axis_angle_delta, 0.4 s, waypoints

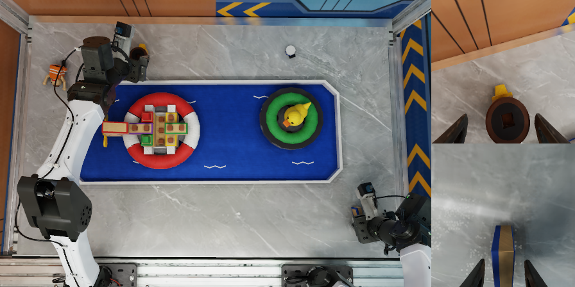R 160 -431 22, -1 -1 -100, 20 -98 1, 42. L 630 219 64, 68 -21 -70, -31 -95 -1, 77. Camera 301 -10 860, 10 -1 -100, 1 -100 1

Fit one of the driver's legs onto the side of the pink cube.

right position: 0.0 0.0 -0.1; rotation: 0.33 -0.38 0.86 0.4; gripper: 4.1
left position: 0.2 -0.4 -1.6; rotation: -0.04 0.82 -0.57 1.4; gripper: 7.7
